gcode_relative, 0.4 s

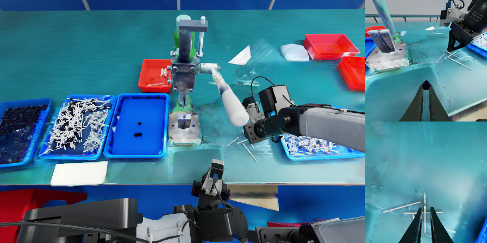R 330 -239 26, 31 11 -95, 33 -94 0, 17. L 198 -94 39, 91 -25 -32, -25 -97 3, 13. Camera 51 1 580, 51 0 -86, 0 -100 0

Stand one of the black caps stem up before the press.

T1 G91 G1 X0.3 Y0.4 Z-9.5 A-0.5 B1.2 C0.0 S16.3
T2 G91 G1 X-0.4 Y3.0 Z-12.1 A1.7 B0.2 C0.0 S0.0
